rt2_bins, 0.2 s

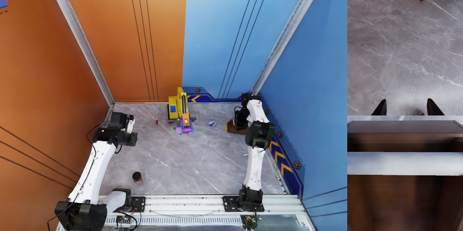R 479 -399 62, 3 2 -100, -98 18 -2, 92. L 267 277 218, 47 -7 -88, -14 -99 0, 47. Camera -128 55 874, 65 0 -76, 0 -100 0

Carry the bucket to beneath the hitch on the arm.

0 132 123 116 128 128 127 8 128 128 128 128 128 128 130
